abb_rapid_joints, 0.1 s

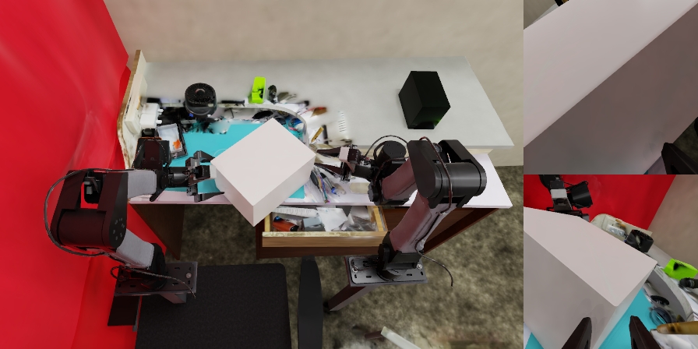R joints 0 100 18 79 -73 -26, 281 -145 131, 29 96 0, 89 -27 37, 33. L joints -5 85 29 5 63 74, 260 143 80, 20 -91 -37, -92 -4 -39, 91. Camera -191 45 861, 50 -3 -86, -4 -100 1
T_ROB_R: MoveAbsJ [-0.4,100.3,17.9,79.4,-73.2,-25.6], vmax, fine, tool0;
T_ROB_R: g_MoveTo 33.5;
T_ROB_L: MoveAbsJ [-5.1,85.2,28.7,4.7,63.1,74.0], vmax, fine, tool0;
T_ROB_L: g_MoveTo 90.7;

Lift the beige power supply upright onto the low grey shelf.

T_ROB_R: MoveAbsJ [-0.1,100.1,17.2,78.3,-72.5,-26.4], vmax, fine, tool0;
T_ROB_R: g_MoveTo 32.6;
T_ROB_L: g_MoveTo 91.4;
